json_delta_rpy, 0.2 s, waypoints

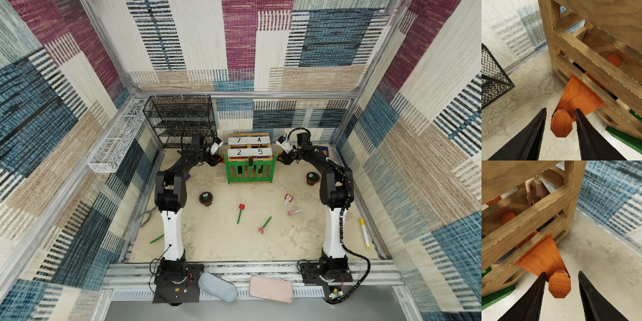R 563 -186 93, 49 52 -70, 72 -70 -2, 47. L 561 172 95, 50 -52 -70, -70 -71 2, 42. Camera -124 30 897, 64 1 -77, -1 -100 -2

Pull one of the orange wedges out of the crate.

{"right": {"position": {"x": -0.2, "y": -0.8, "z": 0.2}, "rotation": {"roll": -0.3, "pitch": -0.3, "yaw": 0.0}, "grip": 0.50}, "left": {"position": {"x": -1.6, "y": -0.6, "z": -1.4}, "rotation": {"roll": 0.2, "pitch": 0.3, "yaw": 0.0}, "grip": 0.39}}
